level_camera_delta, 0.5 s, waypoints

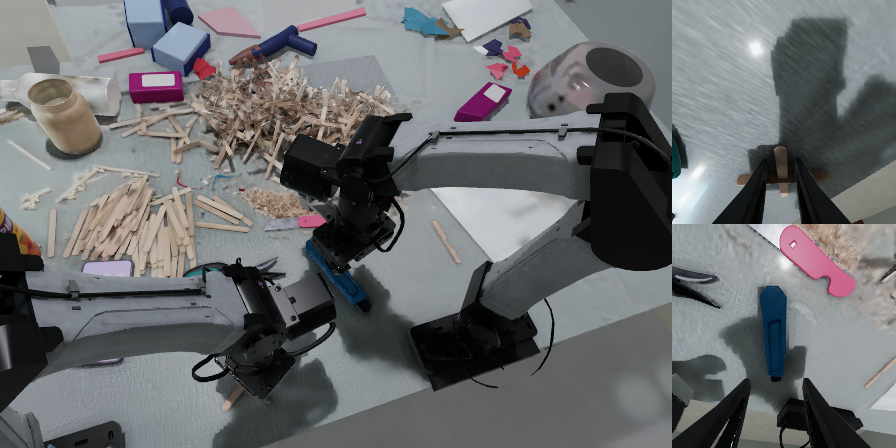R 85 626 318, 2 100 -1, 77 -1 64, 54. L -48 690 159, -2 100 -2, 78 1 -62, 29. Camera 703, 9 85 51, 99 -11 0

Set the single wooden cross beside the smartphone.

R490497502501502501501 L502507503502499499471
